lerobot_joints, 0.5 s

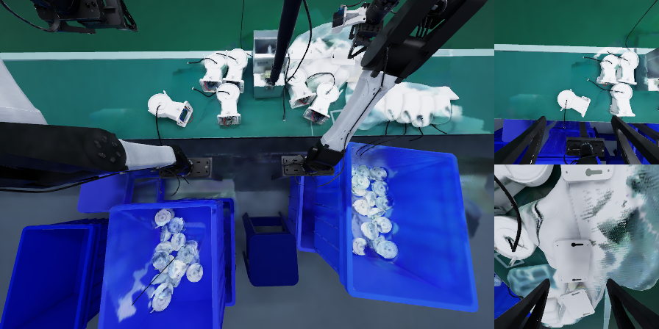R joints -19 132 132 -87 1 -99, 430 -397 137, 4 -3 -100, 98 -17 5, 82. L joints 14 77 99 -83 6 10, 277 299 316, 49 2 -87, 3 -100 0, 95. Camera -84 3 569, 17 -1 -99, -2 -100 0
{"right_j1.pos": -18.5, "right_j2.pos": 132.2, "right_j3.pos": 131.9, "right_j4.pos": -87.0, "right_j5.pos": 1.1, "right_j6.pos": -99.0, "right_grip.pos": 86, "left_j1.pos": 14.0, "left_j2.pos": 76.9, "left_j3.pos": 98.5, "left_j4.pos": -83.3, "left_j5.pos": 5.9, "left_j6.pos": 10.3, "left_grip.pos": 100}

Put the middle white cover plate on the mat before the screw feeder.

{"right_j1.pos": -17.7, "right_j2.pos": 134.1, "right_j3.pos": 128.8, "right_j4.pos": -85.4, "right_j5.pos": 2.9, "right_j6.pos": -97.3, "right_grip.pos": 86, "left_j1.pos": 14.0, "left_j2.pos": 76.9, "left_j3.pos": 98.5, "left_j4.pos": -83.3, "left_j5.pos": 5.9, "left_j6.pos": 10.3, "left_grip.pos": 100}
